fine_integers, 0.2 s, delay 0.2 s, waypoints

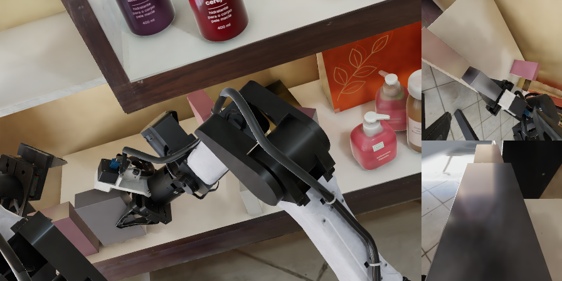R 297 232 66, -6 90 -43, 100 7 1, 28. L 261 288 214, 57 -26 -78, 61 -50 61, 91. Camera -298 -117 850, 67 16 -73, -6 -96 -27
29703,23151,6577,-14623,-15763,-9300,2805,26138,28762,21406,22769,11592,5593,9065

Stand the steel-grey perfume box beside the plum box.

30494,24080,7439,-14368,-15751,-9805,0,26109,28809,21429,22803,11689,5491,9178
